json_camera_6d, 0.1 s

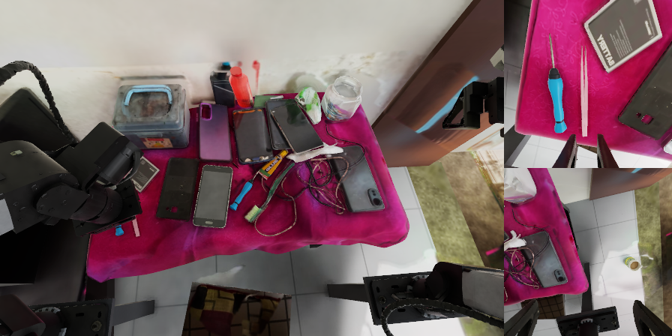R 371 -67 424, 0 20 98, 99 15 -3, 92. L -246 87 503, -8 29 95, 92 -35 18, 21. Camera 558, 4 -41 -91
{"right": {"position": [0.371, -0.067, 0.424], "rotation": [0.157, -0.969, 0.193, 0.988, 0.153, -0.034], "gripper": 0.092}, "left": {"position": [-0.246, 0.087, 0.503], "rotation": [-0.388, -0.889, 0.243, 0.919, -0.351, 0.181], "gripper": 0.021}}

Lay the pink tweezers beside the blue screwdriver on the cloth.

{"right": {"position": [0.371, -0.067, 0.424], "rotation": [0.157, -0.969, 0.193, 0.988, 0.153, -0.034], "gripper": 0.093}, "left": {"position": [-0.262, 0.072, 0.454], "rotation": [-0.380, -0.886, 0.265, 0.921, -0.335, 0.200], "gripper": 0.040}}
